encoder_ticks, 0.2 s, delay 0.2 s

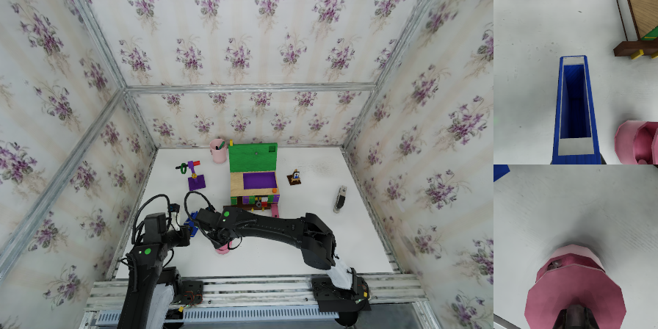R joints 70 124 107 -60 7 37, 172 133 92, 19 15 -97, 54 -84 -2, 16. L joints 5 34 26 -45 19 -2, 196 268 114, 60 -28 -75, -9 -95 29, 24. Camera -118 48 884, 64 -2 -77, -2 -100 0
2849,3463,3260,1363,2125,2468,16,2109,2440,2345,1541,2265,2024,24

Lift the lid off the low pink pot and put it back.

2859,3490,3289,1356,2143,2481,0,2098,2430,2345,1617,2232,2009,0
